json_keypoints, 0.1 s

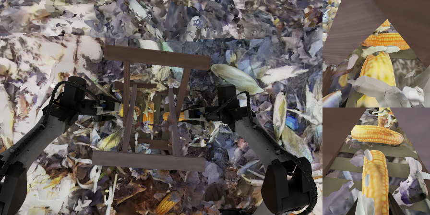R 394 -164 16, -5 85 -52, 100 5 -1, 34. L 416 80 20, -4 -90 -44, -100 4 2, 47. Camera 356 -3 823, 9 -9 -99, 0 -100 9
{"right": {"points": [399.5, -266.3, 78.4, 367.0, -165.2, 16.3, 420.6, -162.5, 15.9]}, "left": {"points": [421.0, 187.3, 72.9, 382.6, 80.9, 20.8, 449.6, 78.4, 19.7]}}

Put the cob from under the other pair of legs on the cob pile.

{"right": {"points": [399.5, -280.8, 93.0, 383.8, -178.9, 30.8, 403.8, -177.9, 30.6]}, "left": {"points": [421.3, 208.7, 91.8, 404.1, 101.3, 39.7, 427.9, 100.4, 39.3]}}
